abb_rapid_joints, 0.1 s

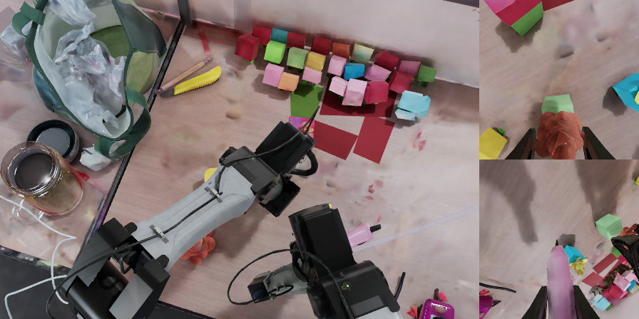R joints 36 82 65 -55 7 -93, 261 -61 153, 32 9 -94, 73 61 31, 26. L joints -27 110 81 -43 0 -1, 382 36 83, 27 -14 -95, -44 -90 0, 47. Camera 101 20 953, 34 10 -93, 29 -96 0
T_ROB_R: MoveAbsJ [36.5,82.0,65.3,-55.0,6.8,-93.5], vmax, fine, tool0;
T_ROB_R: g_MoveTo 25.9;
T_ROB_L: MoveAbsJ [-27.2,110.3,81.2,-43.1,-0.2,-0.8], vmax, fine, tool0;
T_ROB_L: g_MoveTo 47.3;

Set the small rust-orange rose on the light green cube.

T_ROB_R: MoveAbsJ [36.2,79.7,63.7,-54.6,6.5,-93.5], vmax, fine, tool0;
T_ROB_R: g_MoveTo 0.0;
T_ROB_L: MoveAbsJ [-27.6,110.9,79.4,-41.3,-0.3,-0.4], vmax, fine, tool0;
T_ROB_L: g_MoveTo 43.5;
